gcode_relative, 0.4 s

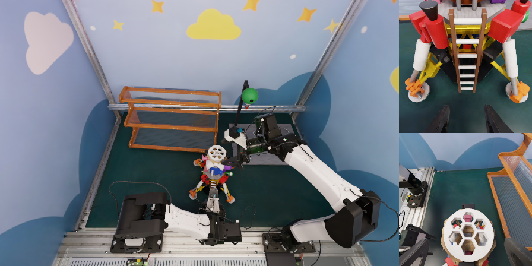R 263 -36 287, 8 88 -47, 100 -9 1, 92. L 143 3 74, 83 -8 -55, -9 -100 1, 44. Camera -138 74 882, 64 -2 -77, 0 -100 2

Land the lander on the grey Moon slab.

T1 G91 G1 X1.5 Y14.5 Z-8.9 A0.3 B0.1 C-0.2 S93.2
T2 G91 G1 X0.0 Y0.0 Z0.0 A0.0 B0.0 C0.0 S44.4
